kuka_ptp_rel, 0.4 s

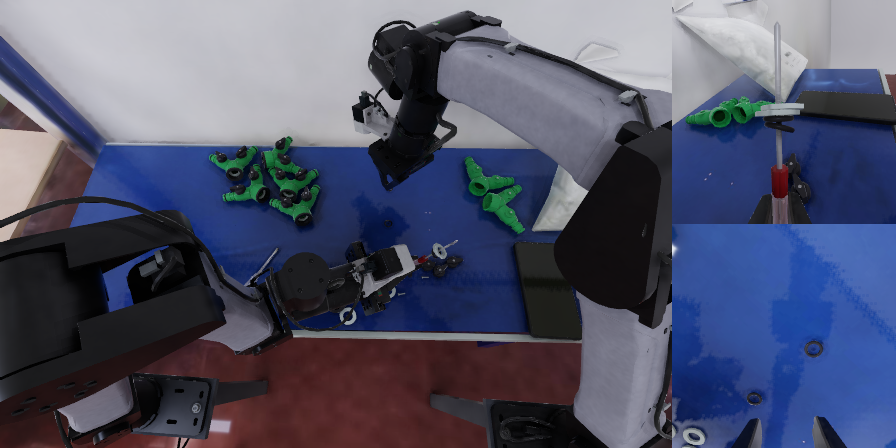R joints 31 129 115 -73 -5 -12, 378 -65 75, -2 10 -99, 67 -74 -9, 32. L joints -59 117 31 80 8 8, 218 -89 78, 38 -92 -13, -92 -37 -13, 10. Camera 58 0 549, 43 6 -90, 7 -100 -4

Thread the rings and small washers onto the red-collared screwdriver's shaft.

R: PTP_REL {A1 0.24, A2 3.09, A3 0.20, A4 2.60, A5 1.00, A6 -1.05}
R: GRIP(30.3)
L: GRIP(0.0)
